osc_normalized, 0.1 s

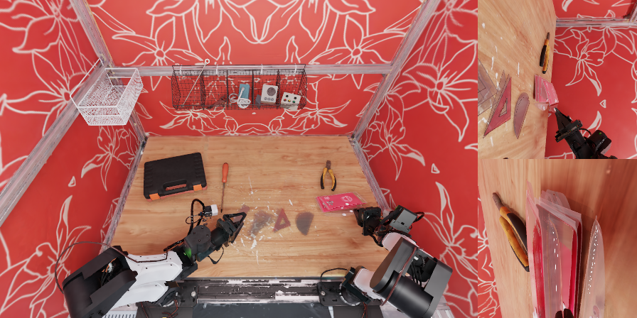R 270 -405 57, 79 13 -60, -59 -10 -80, 1. L 204 54 130, 64 -75 -16, 8 -14 99, 59. Camera -133 58 875, 64 0 -77, 0 -100 -1

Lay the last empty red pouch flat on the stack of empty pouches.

[0.002, 0.002, 0.002, 0.000, 0.000, 0.000, 1.00, 0.000, 0.000, 0.000, 0.000, 0.000, 0.000, -0.28]
